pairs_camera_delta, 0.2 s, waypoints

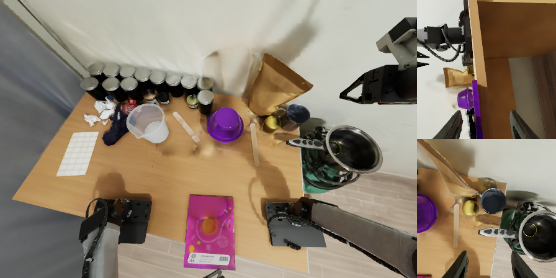R 359 -107 325, 1 -10 99, 100 0 -1, 51. L 37 448 435, 70 -57 43, -13 48 87, 56. Camera 572, 0 -38 -92

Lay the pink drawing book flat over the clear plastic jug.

R: position x=+0 y=+0 z=+0 grip=+1 | L: position x=+10 y=-10 z=-16 rotation rx=-1.6 ry=+3.7 rz=-0.4 grip=-1
